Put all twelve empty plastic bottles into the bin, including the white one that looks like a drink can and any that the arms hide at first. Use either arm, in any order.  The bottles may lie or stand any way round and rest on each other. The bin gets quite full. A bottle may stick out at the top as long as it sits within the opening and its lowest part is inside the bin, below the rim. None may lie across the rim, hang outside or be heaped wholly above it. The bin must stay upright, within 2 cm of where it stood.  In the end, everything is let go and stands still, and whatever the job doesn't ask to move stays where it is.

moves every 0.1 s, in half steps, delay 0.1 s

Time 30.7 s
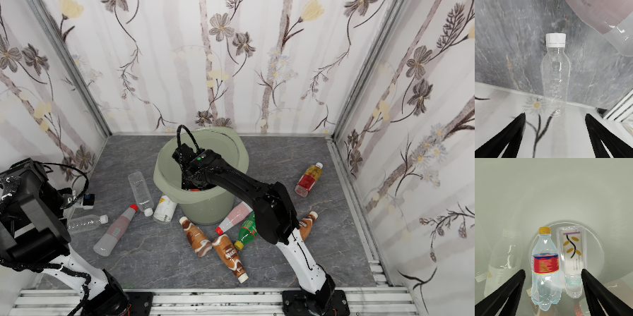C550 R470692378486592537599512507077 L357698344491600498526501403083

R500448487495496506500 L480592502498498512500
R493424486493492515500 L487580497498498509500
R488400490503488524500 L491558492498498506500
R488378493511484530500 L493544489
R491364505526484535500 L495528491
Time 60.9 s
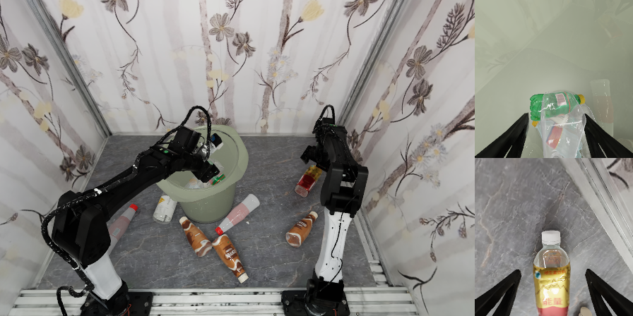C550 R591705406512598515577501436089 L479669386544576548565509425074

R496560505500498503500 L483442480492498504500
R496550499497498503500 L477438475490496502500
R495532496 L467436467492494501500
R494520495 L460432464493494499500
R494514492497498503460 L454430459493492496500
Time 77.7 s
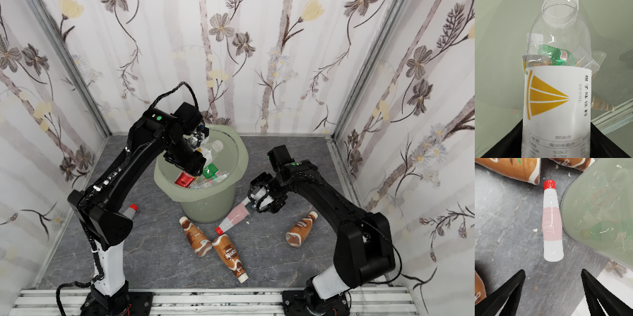C550 R521685360461591515440463570077 L465657369512598519585500447064

hold
hold
hold
hold
R488514511504500501500 L502498501500500500517
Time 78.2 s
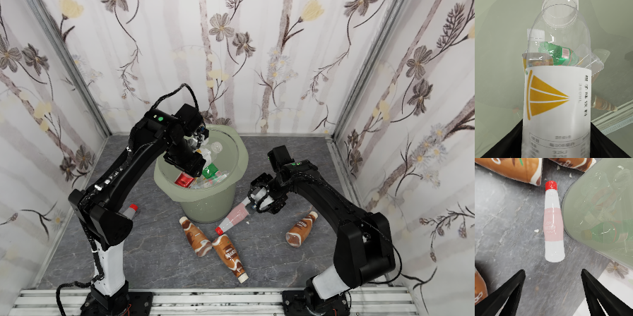C550 R521685359461591515439463571077 L465657370511598519585501447064

R475528521507502504500 L502498501500500500517
R461556528510502503500 L502498501500500500516
R449576533510502503500
R450588534507502501500 L500498500
R458586541507502501500 L500496497
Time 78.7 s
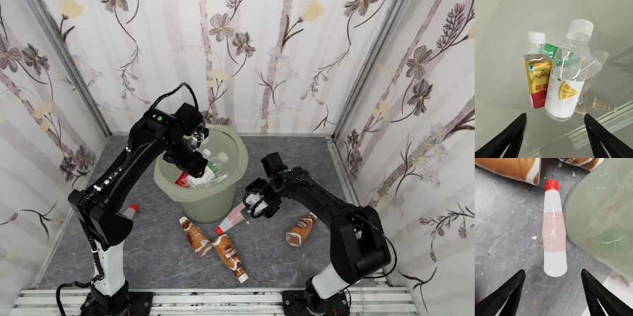C550 R515697359460591513439463570077 L465656370512597520585501447080

R467574540507504501500 L501488498503500500500
R473564535508504499500 L503484500506500500500
R480548527507502498500 L516476509515500492500
R485536521505502497500 L530466517524500484500
R490520518504502498500 L531462519532502480500
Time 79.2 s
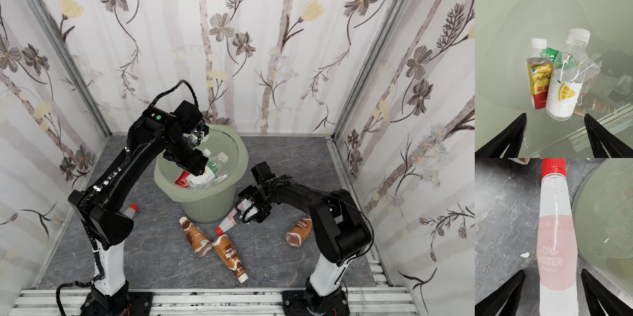C550 R511710363460591512438464570077 L467654372515595526585501447080

R494512513504504498500 L528456513536502478500
R498506512504504498460 L503446503536500478500
R498506509504504498460 L484438497534498479500
R499508507503502497460 L468428486528494482500
R499506507503502497460 L460420477526494485500
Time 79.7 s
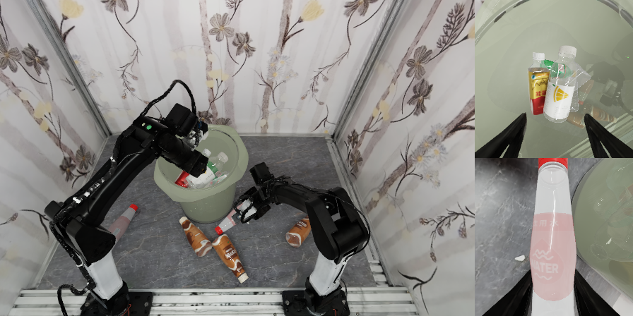C550 R510710363460591513439463570051 L467647370523589539585502447080

R499506507503502497460 L452430476517492489500
R500506506503502497460 L447444473511492491500
R515486489497500495490 L451466480505492494500
R529468472492498494490 L457480482501492496500
R543424455490500494490 L476490485
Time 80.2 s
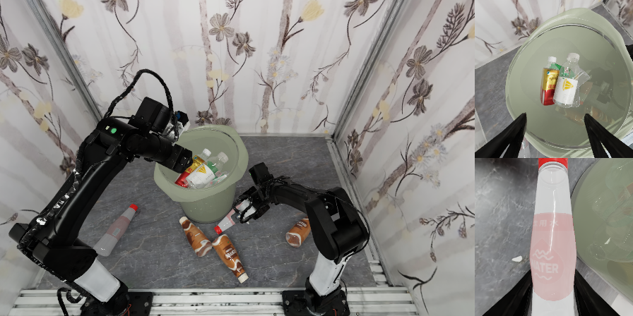C550 R510710363461591513439463570051 L457637367524584549588502453080

R552382444490502497490 L488496487
R542338449499506510490 L495500488
R531318453505512519490 L496500489
R518342457506510521490 L498500490
R507368464506508521490 L498498490
